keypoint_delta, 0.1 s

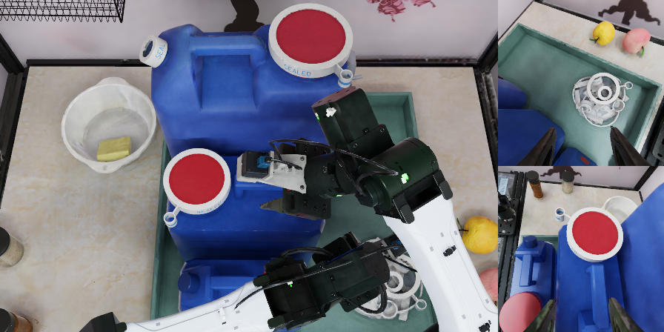R 29 707 284, -67 73 14, 3 -15 99, 53. L 191 853 211, 55 72 43, 50 12 -85, 56. Camera 1076, 0 91 41, 100 0 0

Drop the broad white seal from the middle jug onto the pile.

R493508515502501503502503494 L466471484500495515498495503
